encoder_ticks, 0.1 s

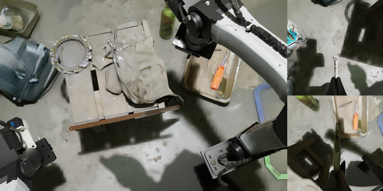R joints 11 91 74 -66 9 58, 303 -226 373, 13 -13 -98, -73 -68 -1, 8. L joints 7 68 26 -30 5 0, 220 268 259, 32 -6 -95, 9 -99 9, 5. Camera 61 18 1054, 24 -10 -97, -38 -92 0
2175,3085,2888,1294,2151,2708,8,2123,2826,2344,1712,2110,2043,5

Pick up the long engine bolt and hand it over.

2117,3091,2922,1295,2140,2626,4,2168,2772,2425,1629,2143,2074,0
